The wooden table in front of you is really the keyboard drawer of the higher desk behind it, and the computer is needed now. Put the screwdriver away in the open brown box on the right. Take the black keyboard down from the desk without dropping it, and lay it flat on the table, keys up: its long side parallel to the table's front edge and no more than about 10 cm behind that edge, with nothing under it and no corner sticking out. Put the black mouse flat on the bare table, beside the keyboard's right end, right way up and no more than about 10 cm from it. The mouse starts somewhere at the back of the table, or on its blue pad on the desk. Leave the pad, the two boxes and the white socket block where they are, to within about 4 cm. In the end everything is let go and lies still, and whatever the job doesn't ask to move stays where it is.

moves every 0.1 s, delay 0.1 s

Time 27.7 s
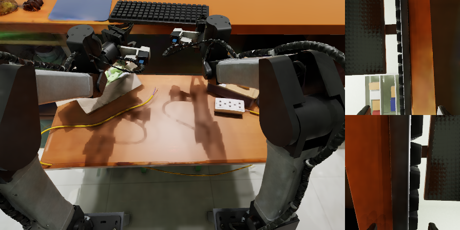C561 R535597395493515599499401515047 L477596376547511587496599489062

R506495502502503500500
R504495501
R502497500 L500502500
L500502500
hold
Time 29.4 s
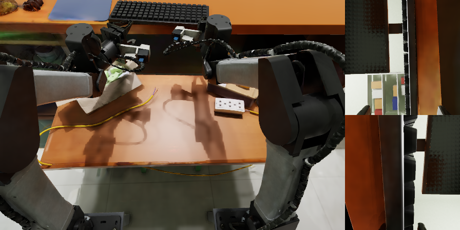C561 R537596396496513599500401513023 L477594376547510588497599490062

R500500500500500500482
R500500500500500500482
R500500500500500500482
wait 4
R509500494500501500490
R519500488500502500490
R528499483500503500490
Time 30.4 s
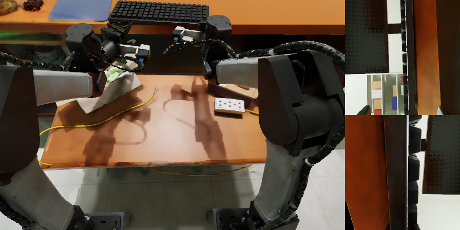C561 R537596396496512599500401512018 L477595376547510588497599490062

R534498480499504501490
R529498486498504500490
R529499488498506501490
R530499489499506501490
R532499487499507501490
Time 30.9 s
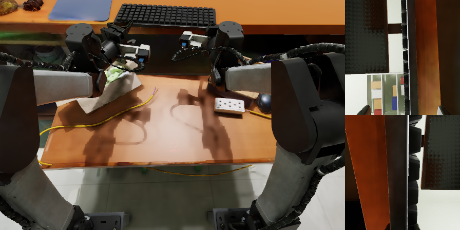C561 R544596390495511599499401511018 L477595376547510588497599490062

R529499490498507501490
R527499491498507501490
R526499492498507501490
R527499492498508501490
R527499492498508501490
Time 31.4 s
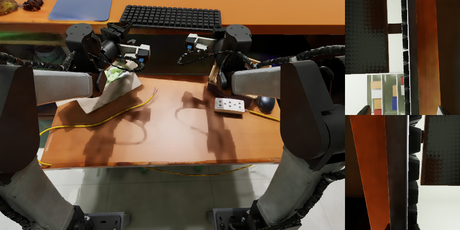C561 R548595387495511599500401511018 L477595376547510588497599490062

R527499492498508501490
R528499492498508501490
R527499493498508501490
R525500494498508501490
R522500495498508501490
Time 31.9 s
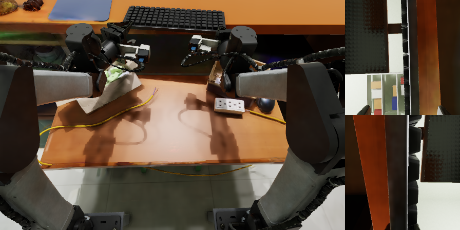C561 R550595386496511599500401511018 L477595376547510588497599490062

R521500496498508501490
R520500497498508501490
R520500497498508501490
R520500497498508501490
R519500497498507501490
R517501498499507501490
R514501499499506501490
